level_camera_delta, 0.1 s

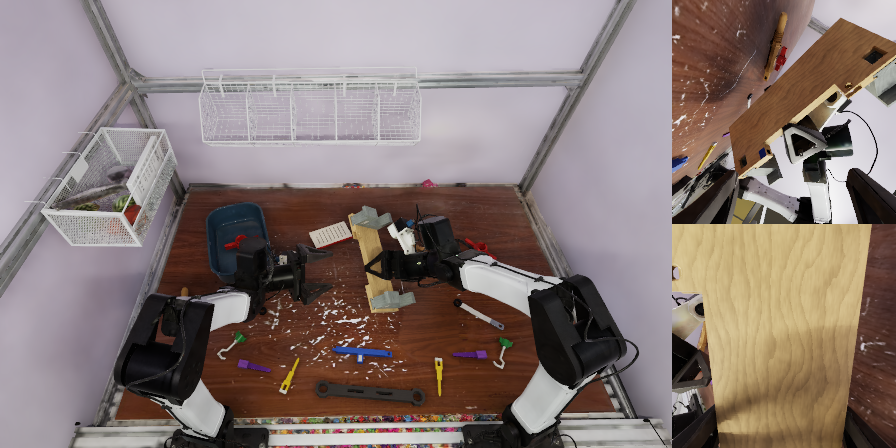R 106 777 485, -76 59 28, 66 67 34, 77. L -23 739 458, 93 20 29, 2 -85 52, 80. Camera 886, 0 78 63, 100 0 0

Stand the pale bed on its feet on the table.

R480476506488513534487 L518486507534502493509
